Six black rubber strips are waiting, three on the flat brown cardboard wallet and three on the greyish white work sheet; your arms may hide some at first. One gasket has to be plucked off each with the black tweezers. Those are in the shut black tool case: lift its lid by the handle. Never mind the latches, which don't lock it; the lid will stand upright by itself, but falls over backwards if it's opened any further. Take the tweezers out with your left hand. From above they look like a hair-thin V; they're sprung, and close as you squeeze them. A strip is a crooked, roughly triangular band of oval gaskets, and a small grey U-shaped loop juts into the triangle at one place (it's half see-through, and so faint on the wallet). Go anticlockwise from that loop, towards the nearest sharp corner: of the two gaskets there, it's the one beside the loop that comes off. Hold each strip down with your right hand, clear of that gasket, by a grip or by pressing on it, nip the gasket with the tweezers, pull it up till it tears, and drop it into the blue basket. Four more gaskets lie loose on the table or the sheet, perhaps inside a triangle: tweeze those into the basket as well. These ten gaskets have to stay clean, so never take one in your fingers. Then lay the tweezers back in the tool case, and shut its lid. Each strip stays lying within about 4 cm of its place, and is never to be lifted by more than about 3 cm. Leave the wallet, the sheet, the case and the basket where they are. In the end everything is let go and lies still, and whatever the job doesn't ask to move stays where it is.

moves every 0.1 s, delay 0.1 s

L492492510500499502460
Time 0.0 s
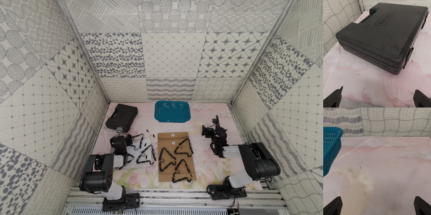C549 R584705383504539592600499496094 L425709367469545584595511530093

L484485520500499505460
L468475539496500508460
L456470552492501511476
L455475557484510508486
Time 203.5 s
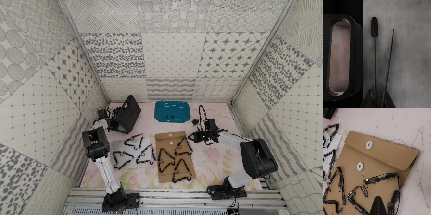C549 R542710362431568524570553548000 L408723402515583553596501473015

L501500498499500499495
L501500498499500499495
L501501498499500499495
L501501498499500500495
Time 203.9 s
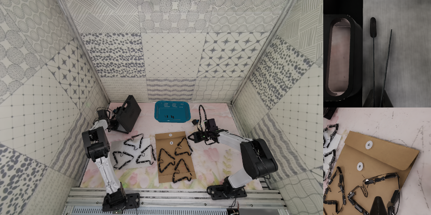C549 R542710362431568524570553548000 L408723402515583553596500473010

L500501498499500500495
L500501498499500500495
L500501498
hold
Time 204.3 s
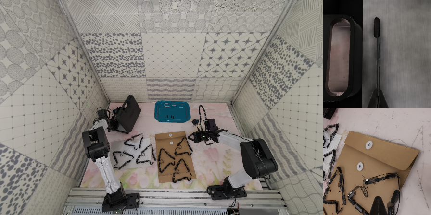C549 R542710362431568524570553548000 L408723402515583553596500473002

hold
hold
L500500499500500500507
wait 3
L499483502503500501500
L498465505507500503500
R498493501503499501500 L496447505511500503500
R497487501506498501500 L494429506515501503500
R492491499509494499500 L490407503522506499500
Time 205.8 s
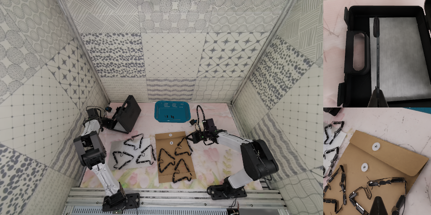C549 R536708360430568524565545561000 L403698394525572564595496468002

R479508492519483491500 L521379479538525502500
R477507492521481490500 L532385474537527507500
R475507491524480489500 L539388471537527511500
R473500491528479490500 L547400470535526516500
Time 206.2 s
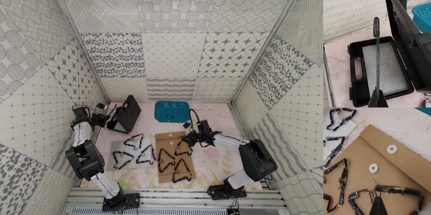C549 R528709356431569522553527580000 L409674386540555573586505449002

R472493492531479491500 L552412470533525519500
R473489493533480491500 L556431474528523523500
R473486494534480492500 L560445479525522525500
R474488494534481492500 L560463482520520527500
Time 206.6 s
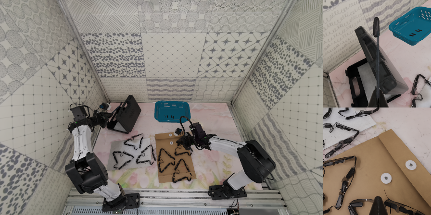C549 R518708350431568525533500594000 L425659377549548573571527435002

R474492494533481492500 L554476485517517530500
R474494493533482491500 L549491487514515532500
R474494493534483491500 L546500489511514534500
R474496494534484491500 L542514490507514534500
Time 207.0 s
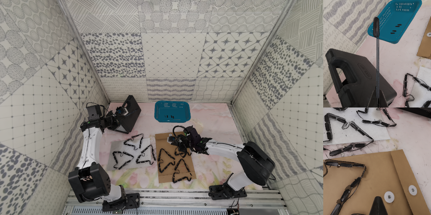C549 R509706345430566530511469594000 L445665370551559563547542422002

R475500494534485490500 L538523492504514534500
R476503495532487490500 L532531491500515533500
R476506495531488490500 L528536491497515532500
R478510495529489490500 L523540490494516529500
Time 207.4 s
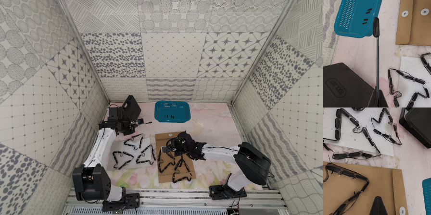C549 R500707340430562536490442581000 L461680364541579546517543411002

R480512496528490490500 L520543486492517526500
R482516495527491489500 L516541483489517522500
R483519494525492489500 L515538482487518518500
R487520495522494490500 L512531484487515511500
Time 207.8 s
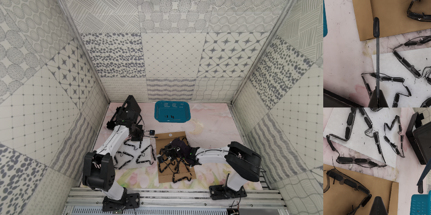C549 R493714336432561541473427563000 L469701355525595519490522403002

R490520497518495491500 L510523488489512506500
R495515501514498493500 L507509497494508502500
R497511502510499495500 L507502503498506499500
R498505503507500498500 L508492510503504498500
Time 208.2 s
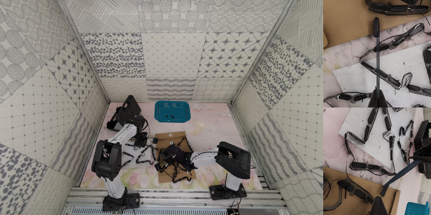C549 R491720334435562545462423551000 L470713347518598497480501402002

R499501503505501499500 L508485515507503497500
R499500502504501500500 L509481517509503496500
L509481518509503496500
L508481518509502496500
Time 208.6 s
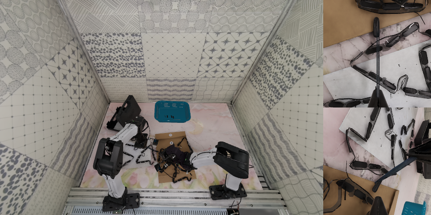C549 R491720335436561547461422549000 L470714346518598494479498402002

L508481519509502496500
R500503500 L508484515508502496500
R501503500 L506489510506501497500
R501503500 L505492506504501497500
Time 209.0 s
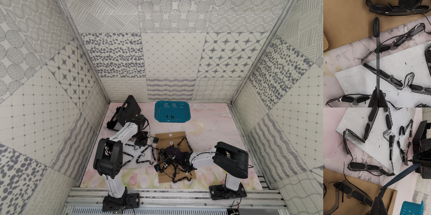C549 R491720335436560548462421548000 L471712350519598499478503403002

L503493505504500498500
L503493504503500498500
L502494503503500498500
L501497501
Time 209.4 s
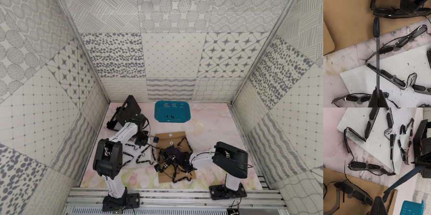C549 R491721335436560548462421548000 L472710351521598501477506403002

hold
hold
L499502499
L499502498
